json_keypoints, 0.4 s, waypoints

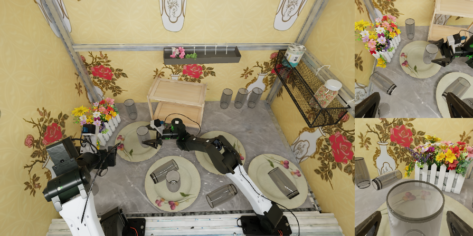R 409 230 107, -2 100 0, 100 2 0, 90. L 205 335 321, 79 -4 -61, -4 -100 1, 91. Camera -125 61 887, 64 0 -77, -2 -100 -1
{"right": {"points": [411.0, 110.4, 107.3, 353.5, 229.2, 107.4, 463.6, 231.5, 107.3]}, "left": {"points": [109.7, 339.7, 394.3, 202.6, 280.1, 321.7, 206.8, 390.6, 320.5]}}

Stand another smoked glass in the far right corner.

{"right": {"points": [410.7, 124.7, 103.2, 354.9, 244.5, 102.3, 465.4, 245.0, 100.3]}, "left": {"points": [109.7, 339.6, 394.2, 202.6, 280.0, 321.6, 206.8, 390.5, 320.5]}}
